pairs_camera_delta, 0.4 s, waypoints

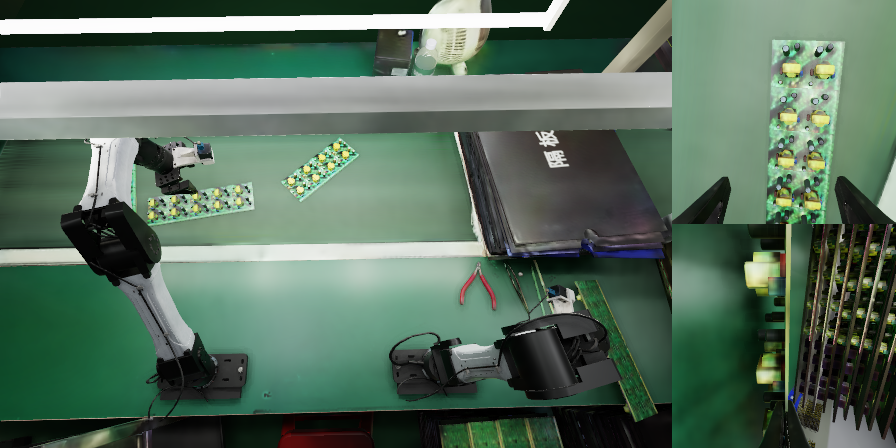R 596 251 761, 90 3 43, 40 -41 -82, 3. L -376 -120 866, 27 25 93, 23 92 -31, 77. Camera 859, 0 -40 -92

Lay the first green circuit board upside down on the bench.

R: position x=+2 y=-7 z=+11 rotation rx=-0.6 ry=+2.5 rz=-0.6 grip=-3 | L: position x=-25 y=+20 z=+8 rotation rx=-6.3 ry=-2.5 rz=+3.4 grip=+1
